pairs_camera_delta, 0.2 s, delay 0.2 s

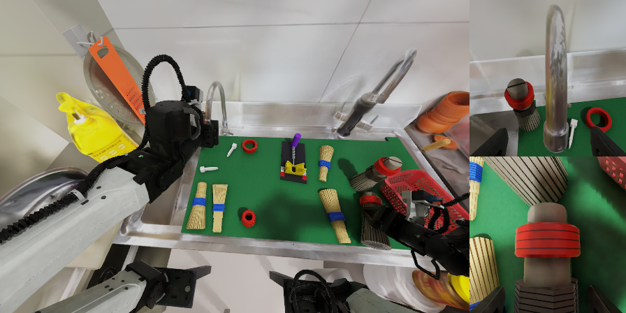R 438 186 476, -3 -7 100, 87 48 6, 72. L -91 -103 460, 17 -55 82, 98 13 -12, 71. Camera 556, -3 -56 -83

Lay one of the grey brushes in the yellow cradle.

R: position x=+0 y=+2 z=+8 rotation rx=-0.7 ry=-0.2 rz=+0.3 grip=-1 | L: position x=+7 y=-15 z=+7 rotation rx=+1.0 ry=+1.0 rz=+1.1 grip=-1
